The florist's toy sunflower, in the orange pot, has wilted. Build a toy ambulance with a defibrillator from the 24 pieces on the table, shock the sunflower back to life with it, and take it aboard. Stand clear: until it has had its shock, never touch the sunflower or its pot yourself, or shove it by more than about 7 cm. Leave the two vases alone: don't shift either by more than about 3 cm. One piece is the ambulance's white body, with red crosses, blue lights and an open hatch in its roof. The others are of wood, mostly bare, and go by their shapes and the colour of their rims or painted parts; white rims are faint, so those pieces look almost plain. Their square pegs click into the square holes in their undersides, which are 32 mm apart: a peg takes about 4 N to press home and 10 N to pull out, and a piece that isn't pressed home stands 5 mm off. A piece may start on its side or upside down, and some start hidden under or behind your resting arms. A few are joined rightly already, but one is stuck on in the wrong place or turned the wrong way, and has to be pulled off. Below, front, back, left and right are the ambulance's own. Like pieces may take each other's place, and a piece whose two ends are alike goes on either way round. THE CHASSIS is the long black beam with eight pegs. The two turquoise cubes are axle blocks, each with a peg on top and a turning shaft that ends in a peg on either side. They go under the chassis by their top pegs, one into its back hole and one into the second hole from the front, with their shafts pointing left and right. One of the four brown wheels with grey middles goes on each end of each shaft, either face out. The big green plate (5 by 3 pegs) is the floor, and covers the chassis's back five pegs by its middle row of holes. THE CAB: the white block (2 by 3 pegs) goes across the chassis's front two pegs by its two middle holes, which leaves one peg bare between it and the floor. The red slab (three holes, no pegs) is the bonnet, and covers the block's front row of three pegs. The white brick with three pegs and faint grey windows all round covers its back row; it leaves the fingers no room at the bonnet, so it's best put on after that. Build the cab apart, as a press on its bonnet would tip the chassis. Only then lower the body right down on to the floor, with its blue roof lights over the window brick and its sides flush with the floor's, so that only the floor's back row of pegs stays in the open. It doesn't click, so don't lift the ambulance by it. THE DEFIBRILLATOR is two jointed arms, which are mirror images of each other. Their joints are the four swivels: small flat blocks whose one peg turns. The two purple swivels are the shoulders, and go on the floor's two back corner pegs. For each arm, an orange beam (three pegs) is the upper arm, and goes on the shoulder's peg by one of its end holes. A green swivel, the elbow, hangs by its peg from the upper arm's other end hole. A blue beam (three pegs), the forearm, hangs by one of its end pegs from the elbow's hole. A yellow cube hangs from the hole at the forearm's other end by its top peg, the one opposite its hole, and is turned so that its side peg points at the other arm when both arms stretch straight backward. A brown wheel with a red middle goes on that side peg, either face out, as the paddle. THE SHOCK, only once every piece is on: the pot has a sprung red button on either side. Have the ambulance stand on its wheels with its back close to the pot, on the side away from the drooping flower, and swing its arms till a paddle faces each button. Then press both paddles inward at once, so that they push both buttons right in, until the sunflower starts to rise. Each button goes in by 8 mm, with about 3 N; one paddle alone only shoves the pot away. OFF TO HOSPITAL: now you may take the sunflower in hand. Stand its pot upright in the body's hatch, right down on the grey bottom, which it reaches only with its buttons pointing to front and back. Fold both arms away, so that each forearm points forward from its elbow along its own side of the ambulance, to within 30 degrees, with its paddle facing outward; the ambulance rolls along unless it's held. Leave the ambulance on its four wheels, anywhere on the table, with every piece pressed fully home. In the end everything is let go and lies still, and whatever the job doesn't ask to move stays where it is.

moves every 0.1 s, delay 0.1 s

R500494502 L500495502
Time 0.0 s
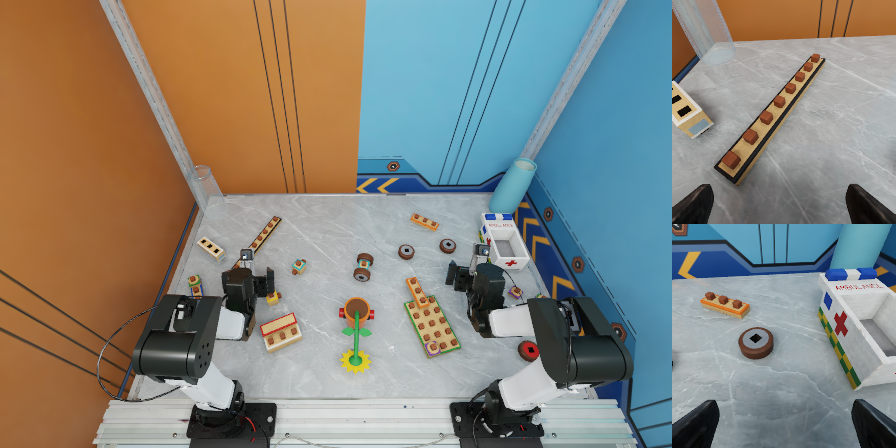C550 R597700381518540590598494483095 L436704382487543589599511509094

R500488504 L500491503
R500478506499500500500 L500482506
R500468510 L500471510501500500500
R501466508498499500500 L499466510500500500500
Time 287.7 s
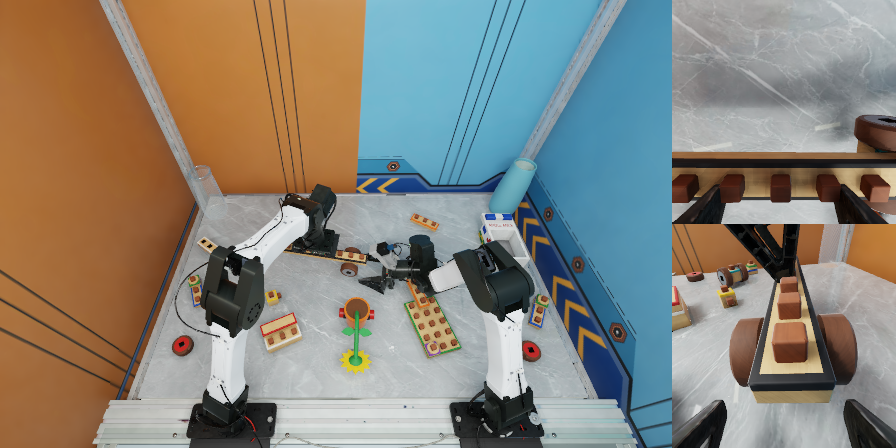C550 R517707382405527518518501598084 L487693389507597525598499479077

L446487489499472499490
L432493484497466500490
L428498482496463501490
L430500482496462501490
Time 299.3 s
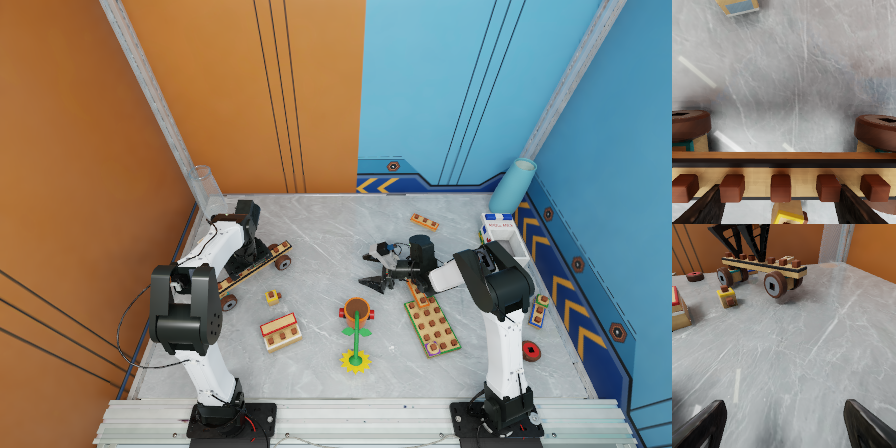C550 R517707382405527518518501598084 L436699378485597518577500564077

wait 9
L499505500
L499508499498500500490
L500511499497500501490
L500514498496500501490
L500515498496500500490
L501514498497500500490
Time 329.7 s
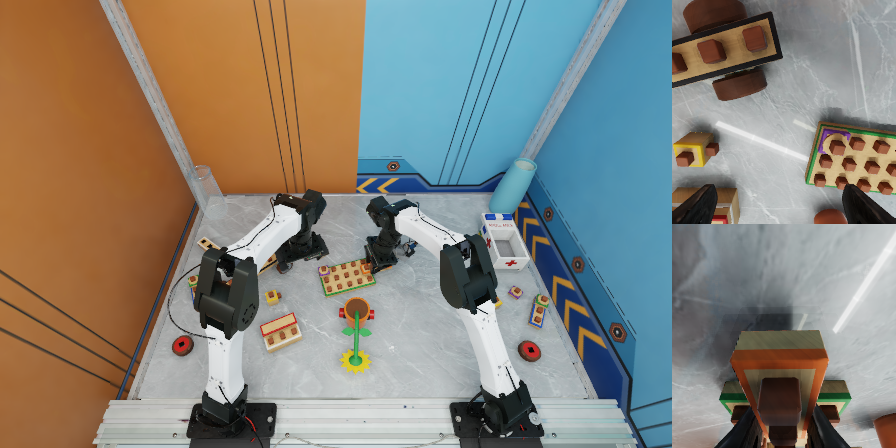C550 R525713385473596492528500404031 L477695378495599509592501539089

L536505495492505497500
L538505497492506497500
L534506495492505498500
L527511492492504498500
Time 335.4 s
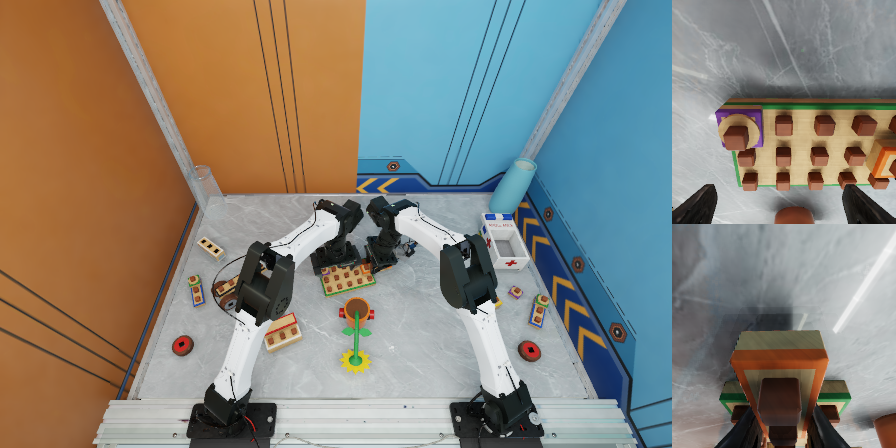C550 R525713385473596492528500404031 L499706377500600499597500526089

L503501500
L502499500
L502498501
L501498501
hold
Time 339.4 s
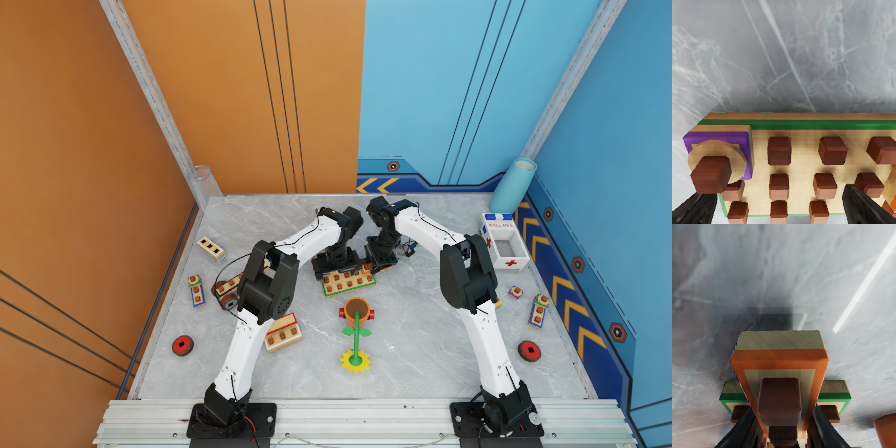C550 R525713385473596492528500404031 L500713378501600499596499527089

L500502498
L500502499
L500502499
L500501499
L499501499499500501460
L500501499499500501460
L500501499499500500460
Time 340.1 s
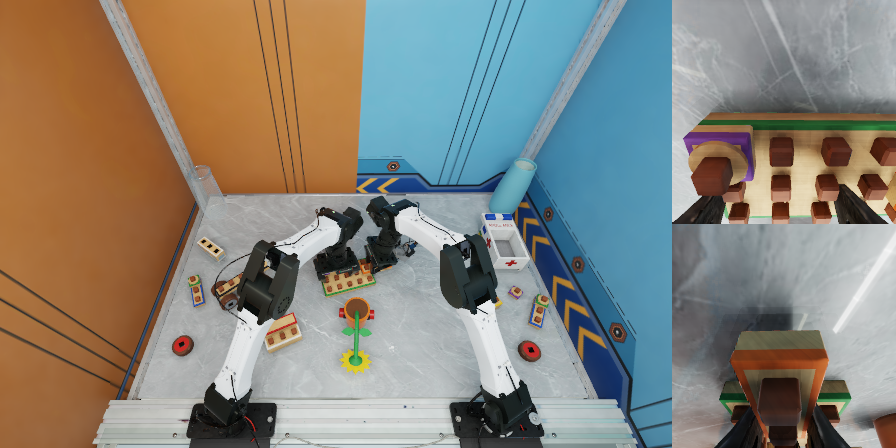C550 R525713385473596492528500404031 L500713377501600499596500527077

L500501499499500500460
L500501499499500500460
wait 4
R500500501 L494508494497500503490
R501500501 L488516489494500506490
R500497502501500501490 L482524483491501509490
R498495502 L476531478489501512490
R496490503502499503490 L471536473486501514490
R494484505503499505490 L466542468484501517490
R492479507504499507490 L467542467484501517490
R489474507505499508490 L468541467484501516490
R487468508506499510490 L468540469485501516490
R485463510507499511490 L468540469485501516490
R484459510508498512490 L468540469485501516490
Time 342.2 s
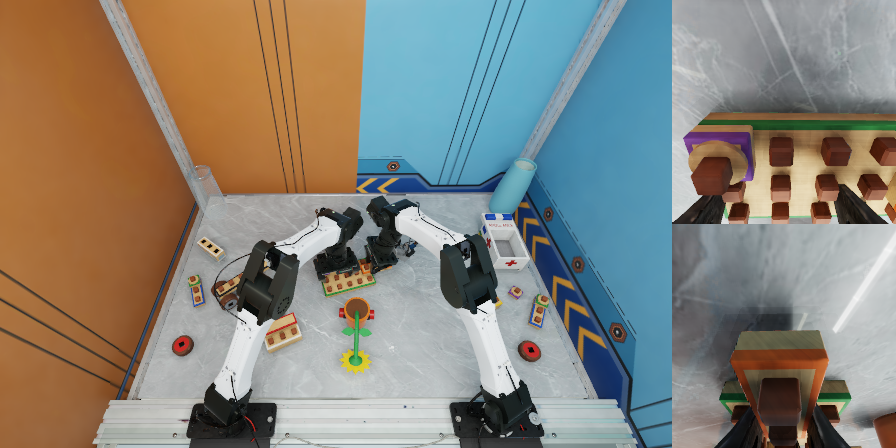C550 R525713385472596492528500404031 L500713377501600499596499527077

R481447512510498515490 L468542467484501516490
R481447512510498515490 L468542467484501516490
R481447512510498515490 L469540469484501516490
R485451510508499512490 L474534473487501514490
R490454508506499509490 L480528478489501511490
R493457506505499507490 L483525481490501509490
R495461506504499506490 L486520484492501507490
R501480500501499501490 L489517487493501506490
R507500491496500496490 L491515488493501505490
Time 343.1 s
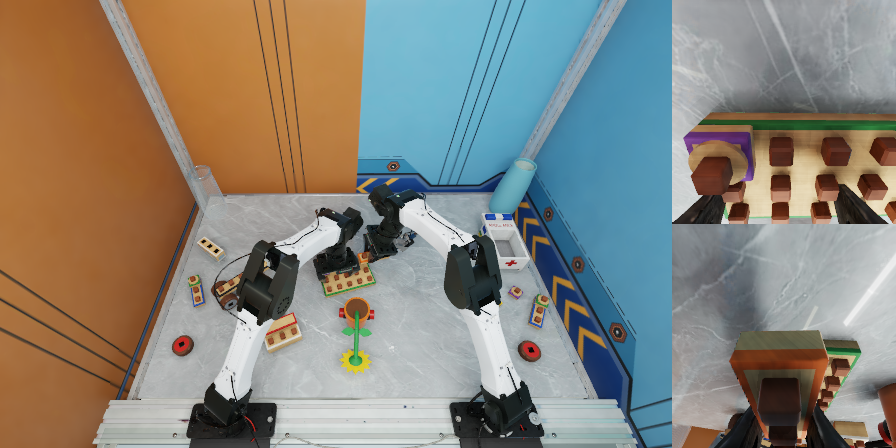C550 R522702389465594499528510405031 L500713378501600499596500527077

R511510488493500494490 L492513490494501504490
R511511489494500494490 L494511491495501503490
R511512490494500493490 L495509492496501503490
R512513491494500493490 L497507494496501502490
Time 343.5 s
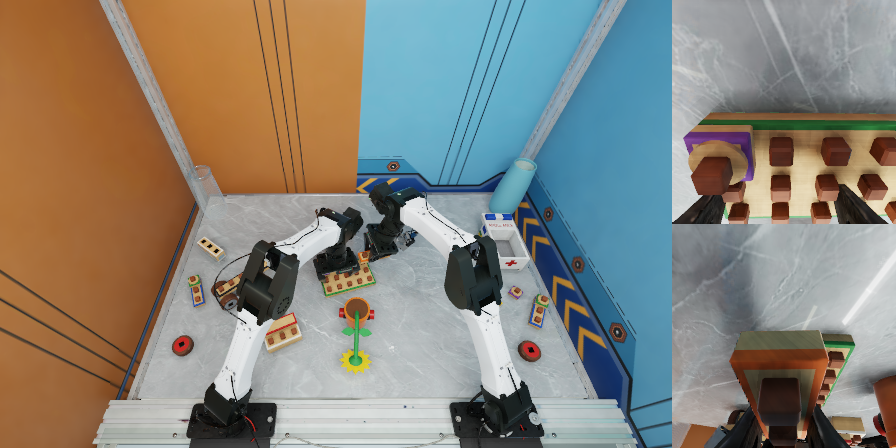C550 R523701388466594497529508405031 L500713377501600499596500527077

R513513492494500492490 L498505496497501501490
R512514493494500492490 L499503496
R511514494495500493490 L499504497
R511517493494500493490 L498504497
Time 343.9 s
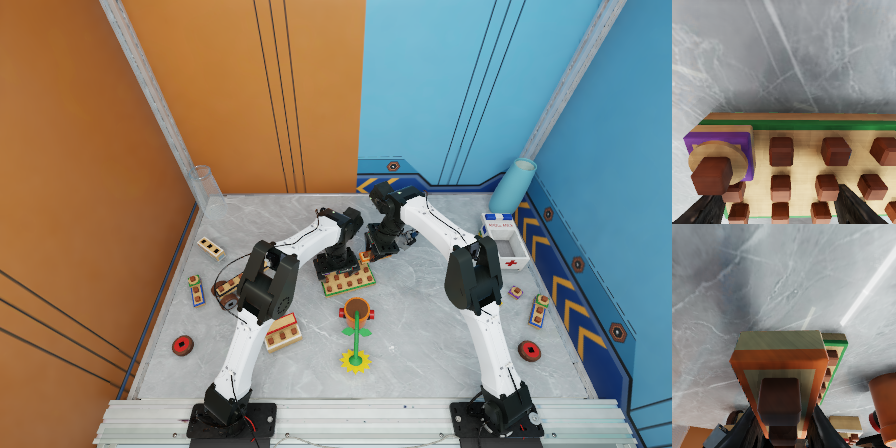C550 R524700387467594497529507404031 L500713378501600499596500527077

R511519492494500493490 L498504497
R510519493494500494490 L498504497
R510519493494500494490 L498504497
R510519493494500494490 L498504497
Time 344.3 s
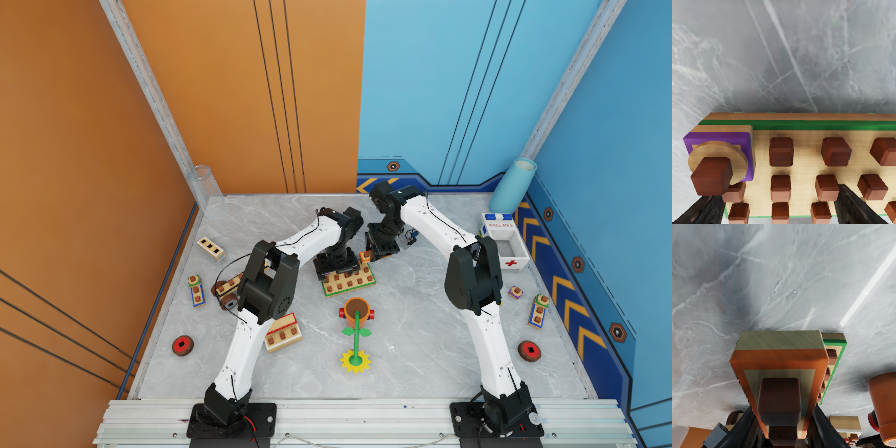C550 R524699387468595497529507404031 L500713378501600498596500527077

R509519493494500494490 L498504497
R509519493494500494490 L498504497
R509519493494500494490 L498504497
R509519493494500494490 L498504497
R509519493494500494490 L498504497
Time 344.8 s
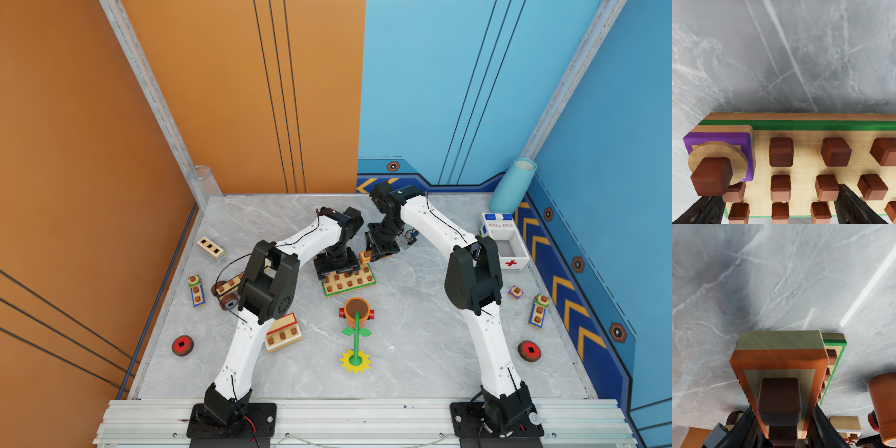C550 R524700387468595496529506404031 L500713377500600498596500527077

R508517494495500495490 L498504497
R506512496497500496490 L498504497
R504505498 L498504497
R503502498 L498503497
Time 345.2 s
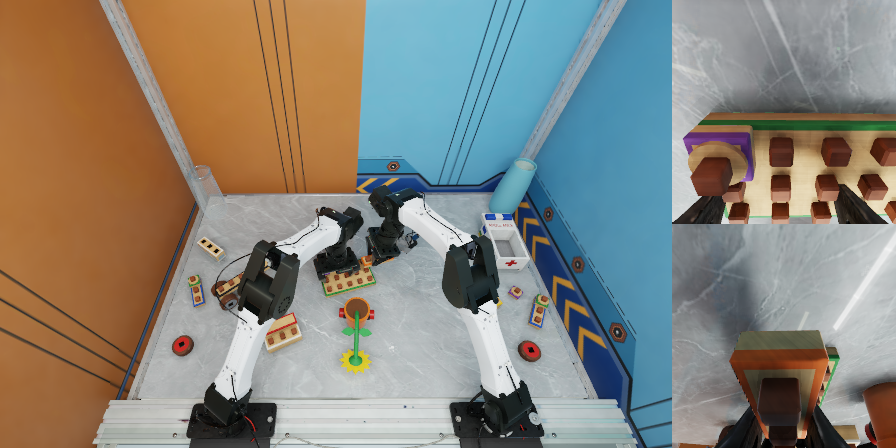C550 R526704386472596493529502404031 L500713377501600498596500527077

R502502498 L498504497
R502502498 L498504497
R502502498 L498504497
R502502498 L498504497
R502502498 L498503497
R502502498 L498503497
R502502498 L498503497
R502502498 L498503497
R502502498 L498503497
R501502497 L498503497
R501502498 L498503497
R500501498 L498503497
L498503497
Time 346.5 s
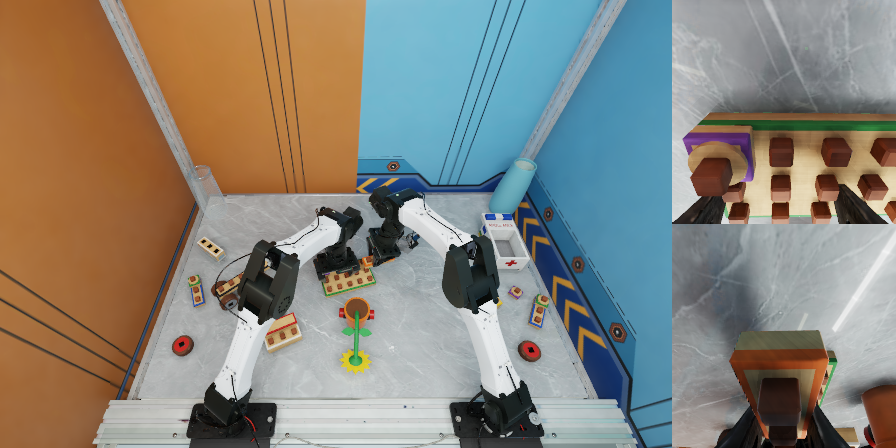C550 R526704386473596493529501404031 L500713377501600498596500527077

L498503497
L490493496500500500490
L481483494501500499490
L466474493502498499490
L453464493503495498490
L448458499505492498490
L451453504508492497490
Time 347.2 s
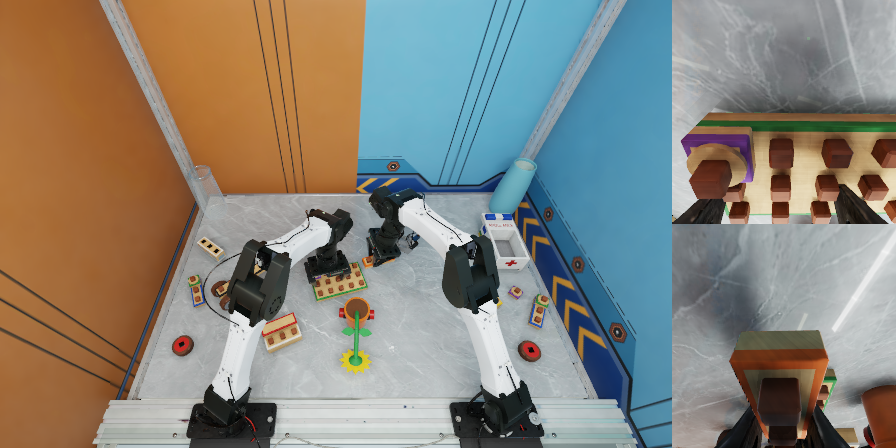C550 R526704386473596492529501404031 L488712373500600492595503530077

L463453507511493496490
L466456506511494496490
L463459504510494497490
L463463503509494498490
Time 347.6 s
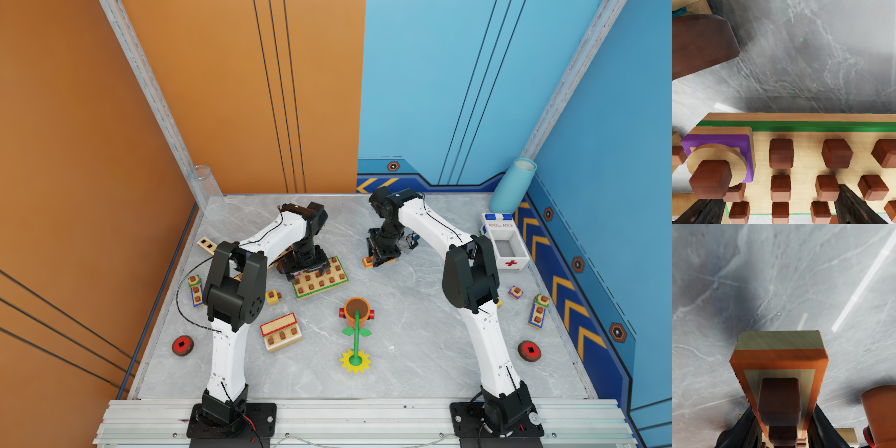C550 R526704385473596492529501404031 L476705373501600494593501537077

L460463502508493498490
L460463502509493499490
L462464502509494499490
L460464500509494499490
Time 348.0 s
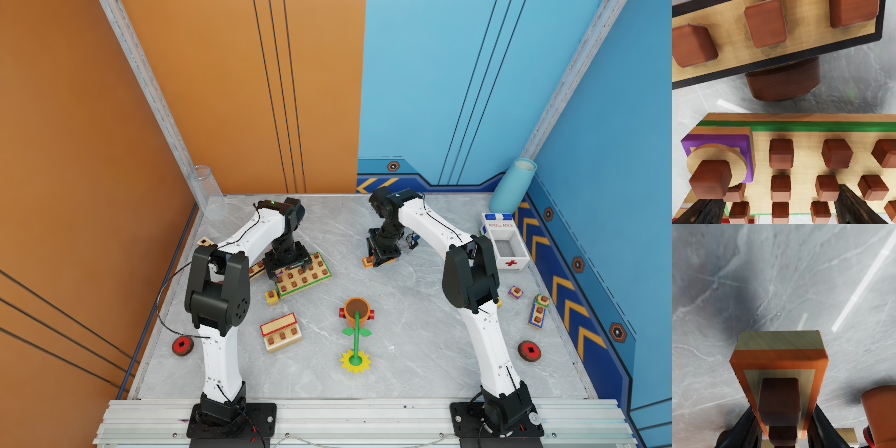C550 R526704385473596492529501404031 L463700372502600494590501544077

L459464500509494499490
L461465499508494500490
L460464499508493500490
L459464498508494501490
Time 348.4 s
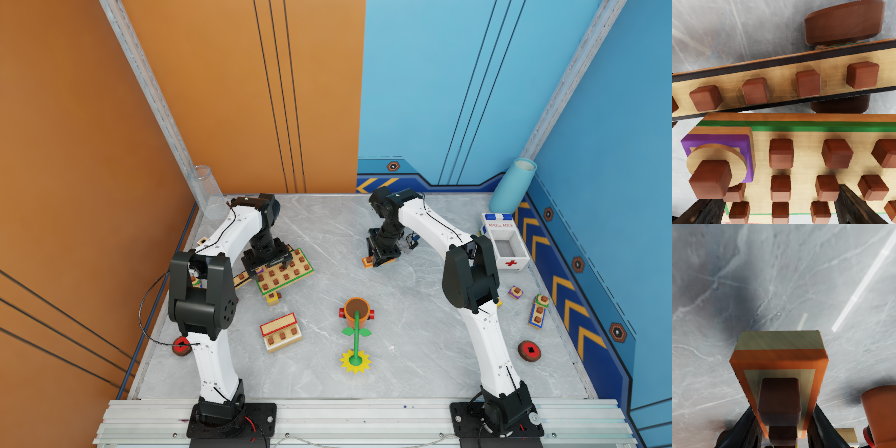C550 R526704385473596492529501404031 L452697371503600494587501549077

L461464500510494501490
L459462502511494501490
L460460502511494502490
L461460502511494502490
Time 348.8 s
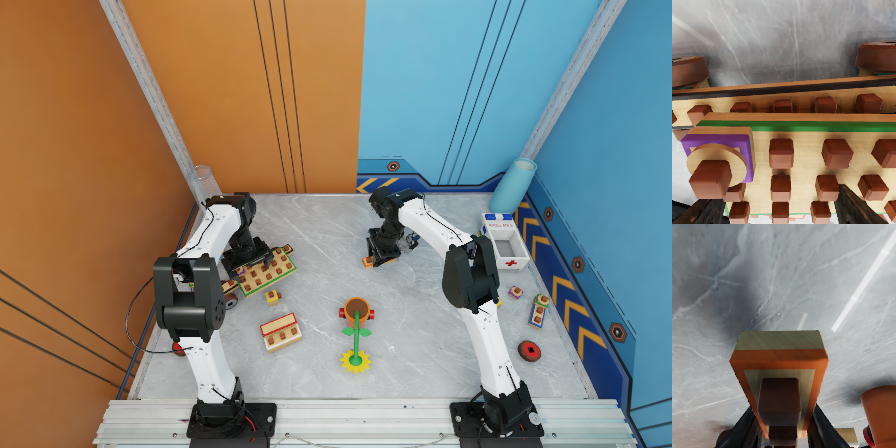C550 R526704385473596492529501404031 L440693369503600492583501556077

L473464504511496502490
L476470504511497503490
L479474504510498503490
L477476504511497503490
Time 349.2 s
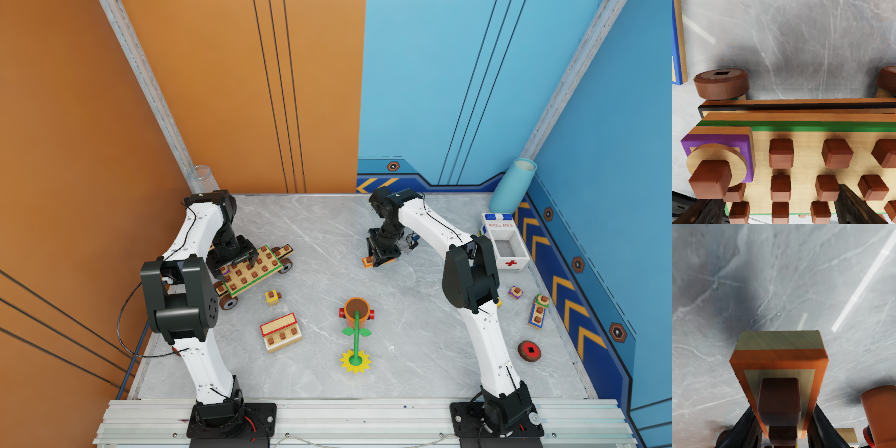C550 R526704385473596492529501404031 L432691368504600492580501559077

L476477504511496503490
L481478505511497503490
L488481506511498503490
L492484507511499504490
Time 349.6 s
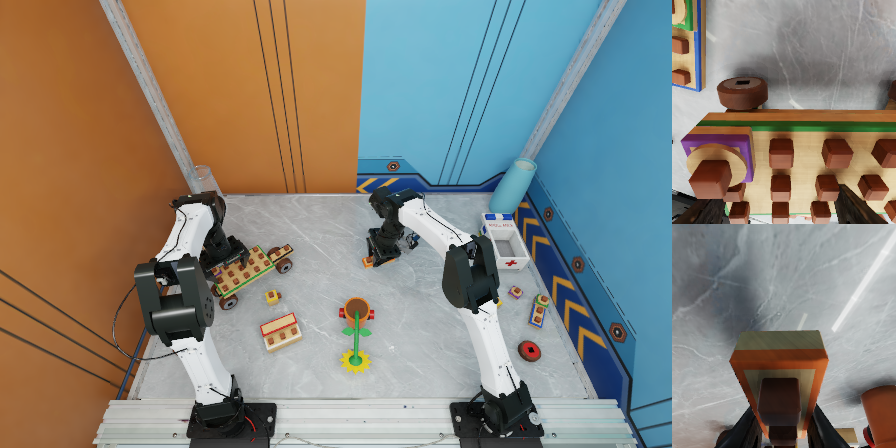C550 R526704385473596492529501404031 L427691368505600492579501562077

L494486507510499504490
L494488506510499503490
L493489506510499503490
L493488506510499503490
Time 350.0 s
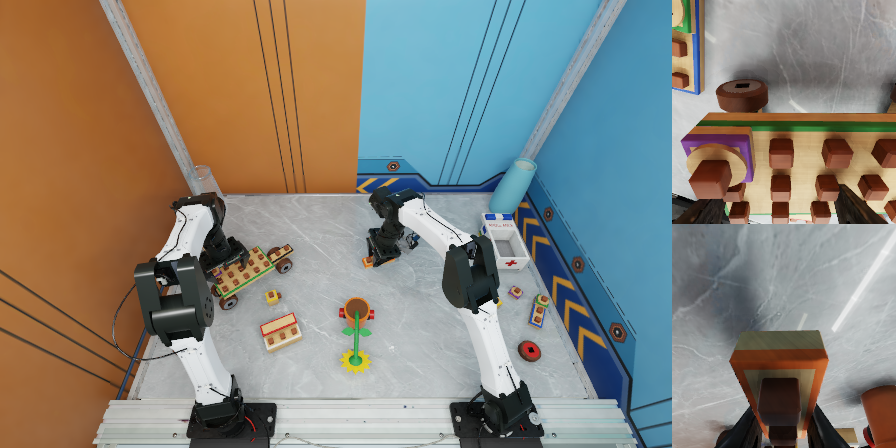C550 R526704385473596492529501404031 L426693368505600493579501561077

L494485507510499504490
L493482508511498504490
L494482507511498504490
L494482506510498503490
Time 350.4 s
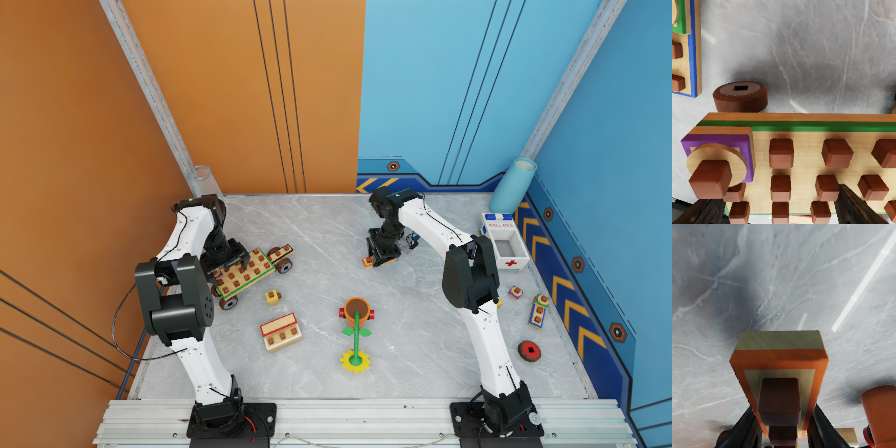C550 R526704385473596492529501404031 L426694368505600493579501561077

L494481506510498503490
L494479507510498503490
L494479507510498504490
L494479507510498504490
L494479507510498503490
L494479507510498503490
L494479507510498504490
L494479507510498503490
L494479507510498503490
L494479507510498503490
L494479507510498503490
L494479507510498503490
L494480506510498503490
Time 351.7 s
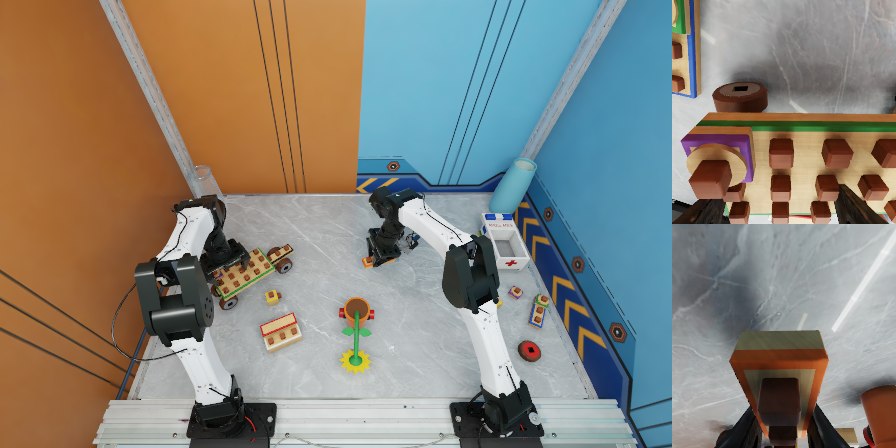C550 R526704385473596492529501404031 L426693368504600495579500561077

L495484505508499503490
L496492504505499502490
L498498503
L498500502
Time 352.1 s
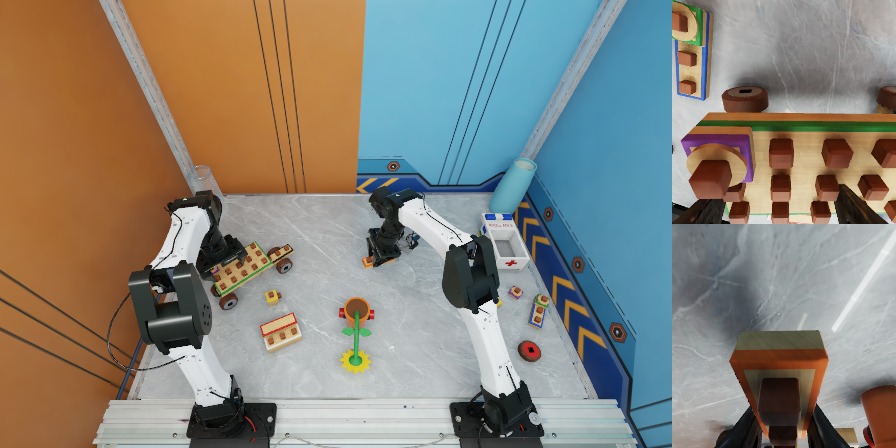C550 R526704385473596492529501404031 L425689369503600500579498562077

L498500502
L498500502
L498500502
L498500502
L498500502
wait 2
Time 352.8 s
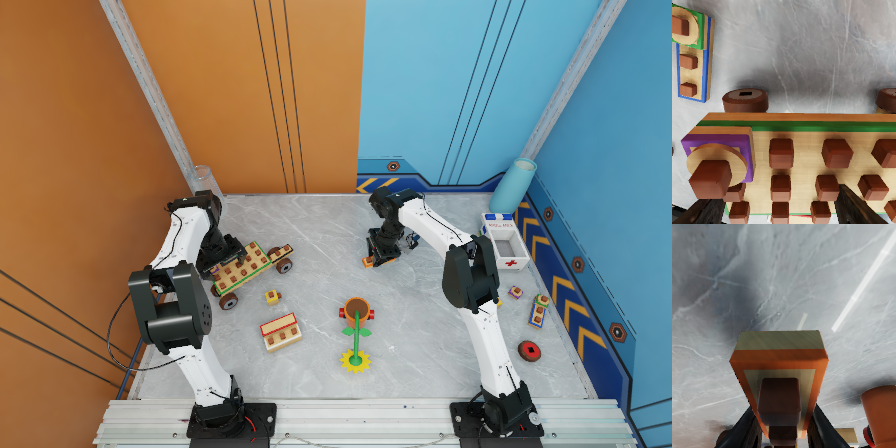C550 R526704385473596492529501404031 L425689369502600501579497562077

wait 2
L499504499499500500490
L498508499
L498508499
L498510498497501499490
L498510499497501499490
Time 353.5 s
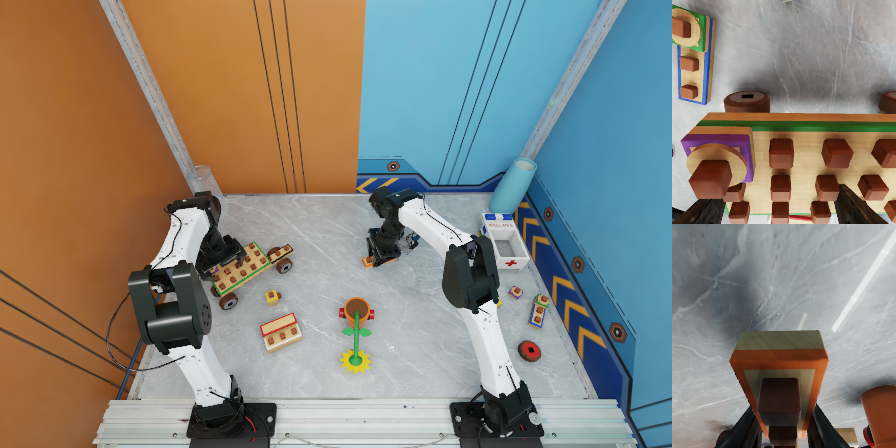C550 R526704385473596492529501404031 L424690369502600501578498562077

L498512499497501499490
L499515498496502498490
L499518498495502498490
L500517498495503498490
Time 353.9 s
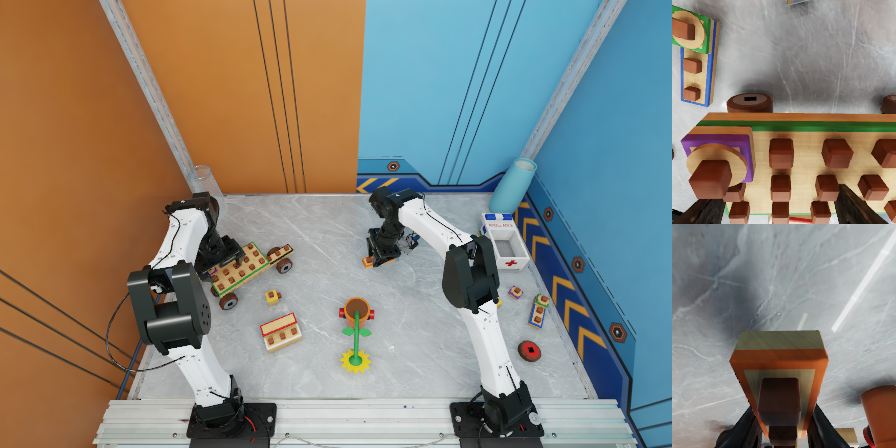C550 R526704385473596492529501404031 L423691369502600501578498563077

L501515498496503498490
L502512498496502498490
L502510498497502498490
L502510499497502498490
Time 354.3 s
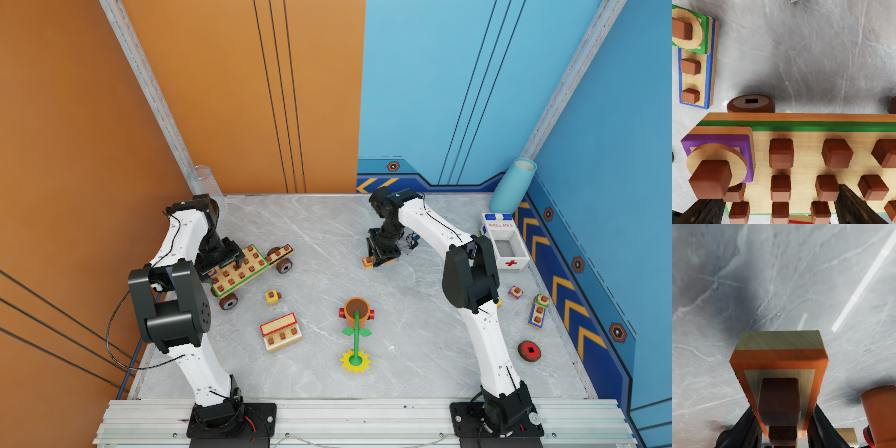C550 R526704385473596492529501404031 L423692369502600500578498562077

L502510499497502498490
L503509498497502498490
L503509498497502498490
L503510498496502498490
L503509498497502498490
L503509498497502498490
L503509498497502498490
L503509498496502498490
L503509498496502498490
L503509498497501498490
L503507498497501499490
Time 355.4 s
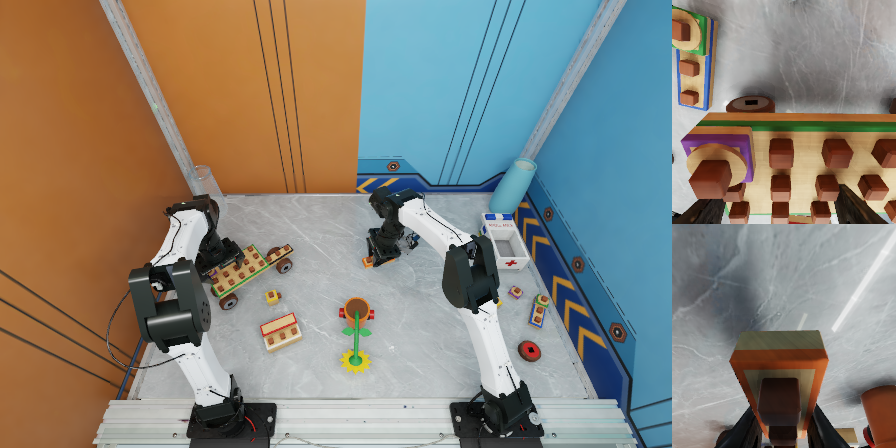C550 R526704385473596492529501404031 L423693369502600500578498562077

L502506498498501499490
L502506499
L503506499
L503505499
L503505499
L502505498498501499490
L503505498498501499490
L503505498498501499490
L503505499
L502504499
L502504499
L503504499
L504505498
L506505497
L506505497
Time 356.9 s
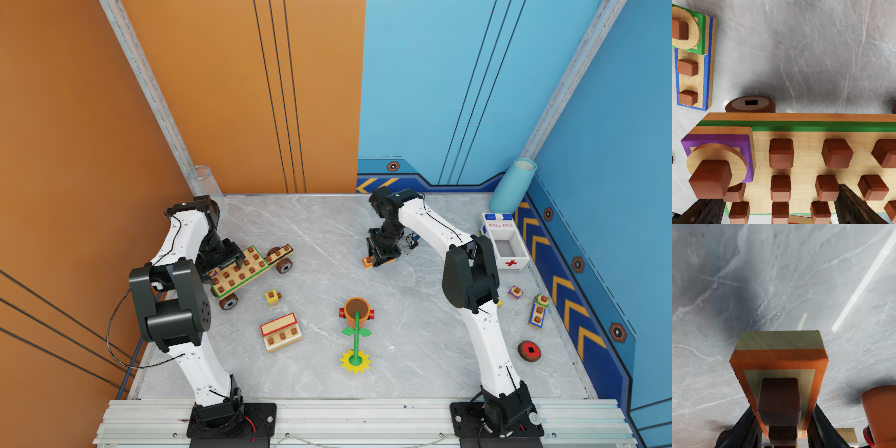C550 R526704385473596492529501404031 L423694369503600499578499562077

L505503498
L504502499
L503501499
L503501499
L504501499
L504501499
L504501499
L504501499
L504501499
L504501499
L503501499
L503501499
L503501499
L502501499
L502501499
L502501499
L502501499
L502501499
L502501500
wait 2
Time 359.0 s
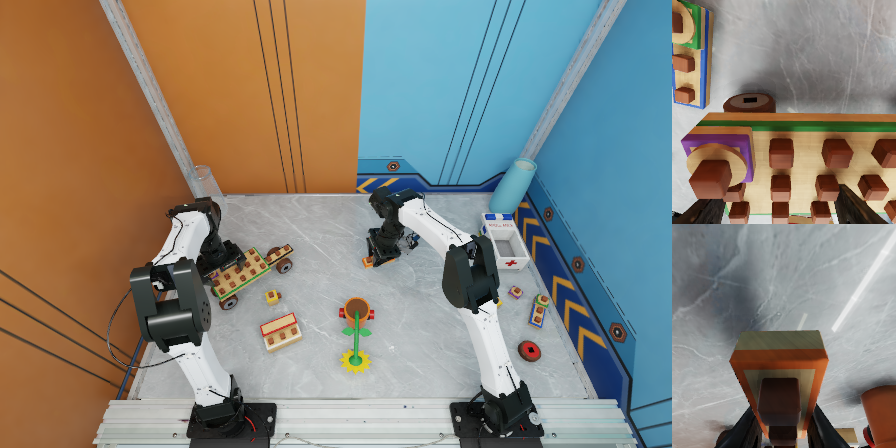C550 R526704385473596492529501404031 L423695368503600498579499562077

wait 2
L500501501499499499490
hold
L499501502
L499501502
L499501502
L499501502
L499501502
L499501502
L499500502
L500498502
L500497502
L500498502
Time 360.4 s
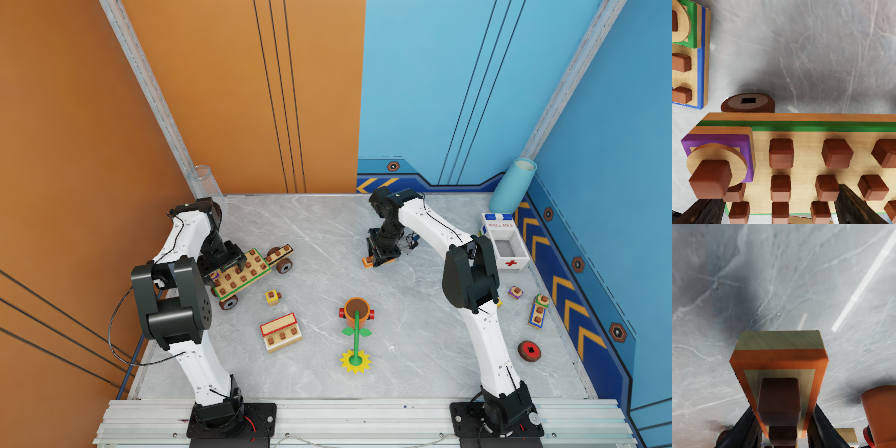C550 R526704385473596492529501404031 L423695368503600497579499562077

hold
hold
hold
hold
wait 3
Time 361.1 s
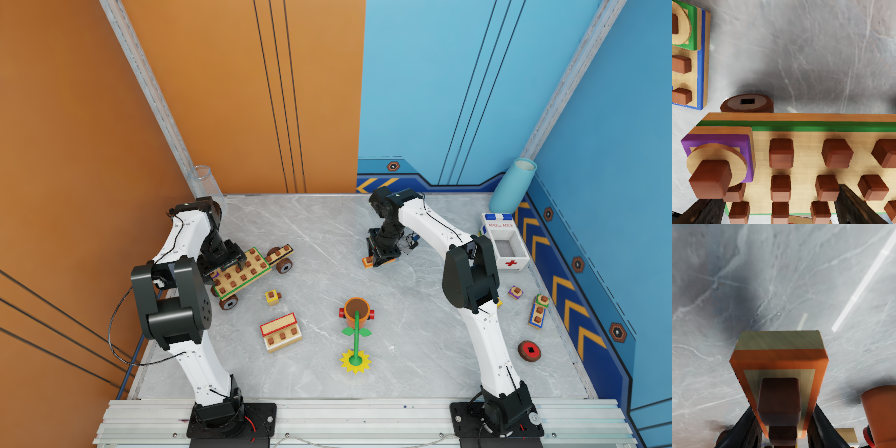C550 R526704385473596492529501404031 L423695369503600497579499562077

hold
L501500499
L501500498500499500490
L501500498
L501500498
L501500498
L501500498
L500500497
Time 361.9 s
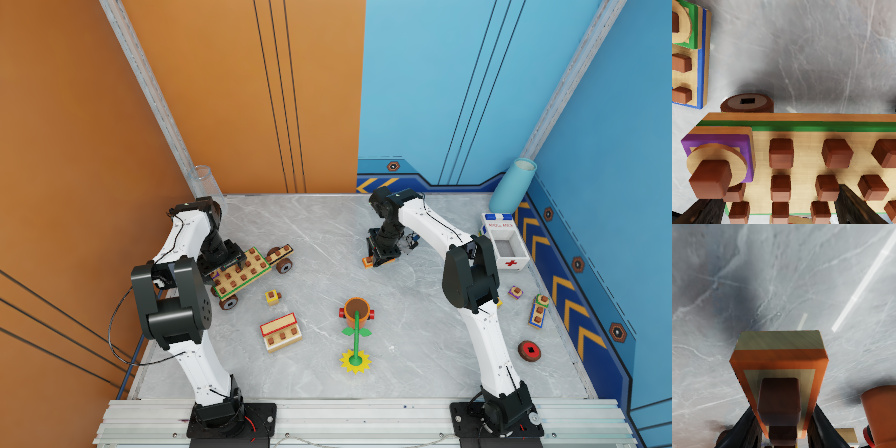C550 R526704385473596492529501404031 L423695369503600497578499563077

L500500498
L500500497
L501500498
L501500498
L501500498
L500500498
L500500497
L500500497
L500500498
L500500498
L501500498
L501500498
L500500498
L500500498
L500500498
L501500498
L501500498
L500500498
L500500498
L500500497
L500500498
L500500498
L501500497
L502500496
L502500496
L501499497
L500498498
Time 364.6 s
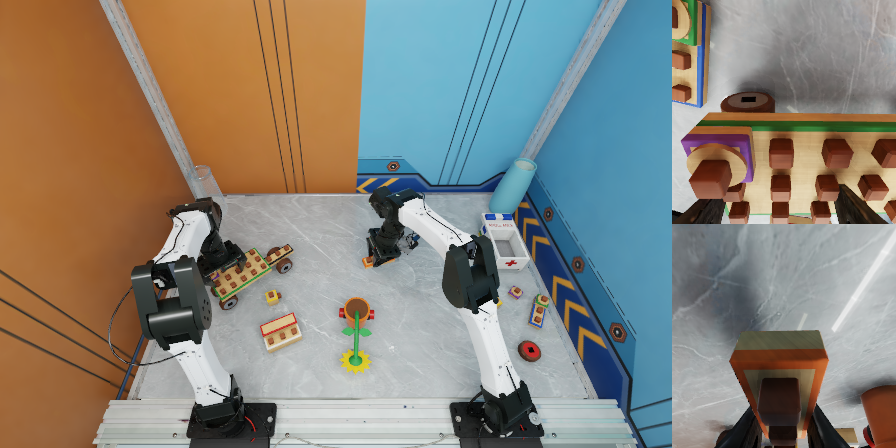C550 R526704385473596492529501404031 L424695368504600496578499563077

L500498498
L500498498
L500498498
L500498498
L500498499
L500497500
L500497501
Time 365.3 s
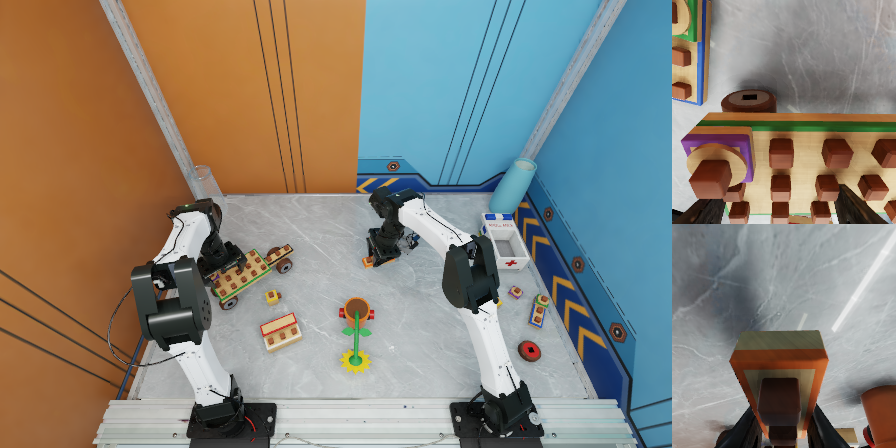C550 R526704385473596492529501404031 L424695367504600496578499563077

hold
hold
hold
L500499502
L500499503
L500499503
L500499503
L500499503
L500499503
L500499503
L500499503
L500499503
L500499502
L500499502
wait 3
L500502501499501500490
L500504501
L500506500497501500490
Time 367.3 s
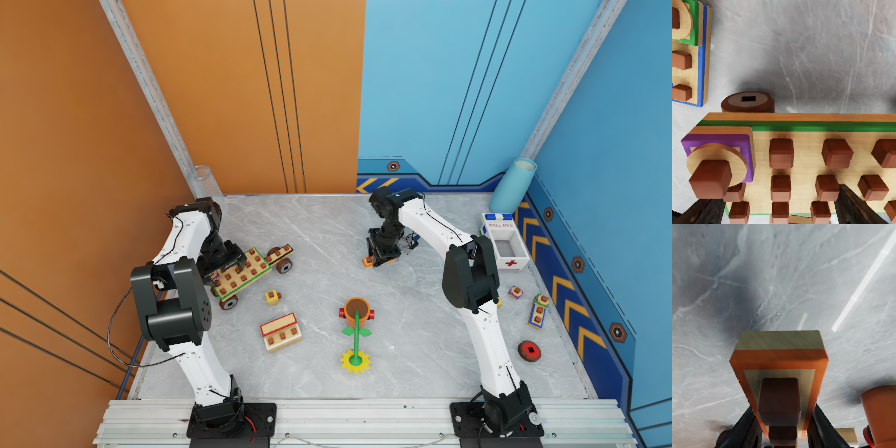C550 R526704385473596492529501404031 L424695368503600498578499563077

L500509499496501499490
L500511498496500499490
L499513496495500499490
L499512495495500500490
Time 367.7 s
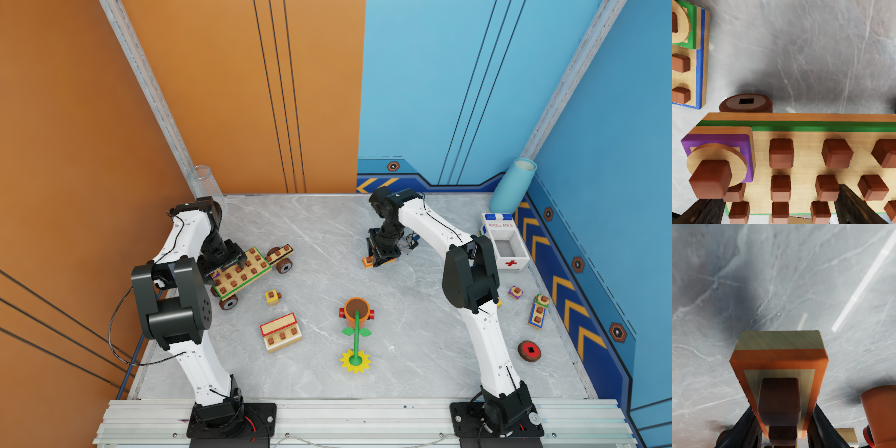C550 R526704385473596492529501404031 L424695369503600497578499563077

L499513495495500500490
L499512495495500500490
L499511495496500500490
L499508496497500500490
